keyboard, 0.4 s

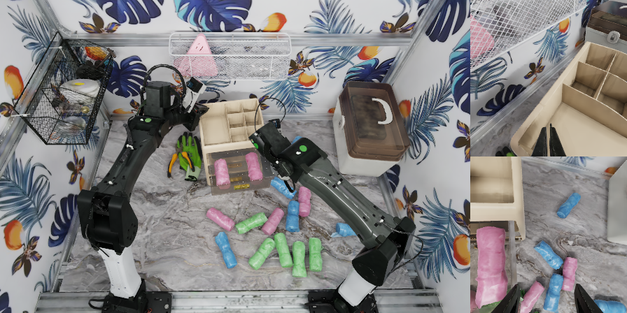R 138 679 444, 13 80 59, 98 -21 6, 53. L -93 648 617, 64 44 63, 69 4 -72, 5. Camera 944, 1 83 56, 100 -1 0

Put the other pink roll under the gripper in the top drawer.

R> d47 f31 s10 e4 j3
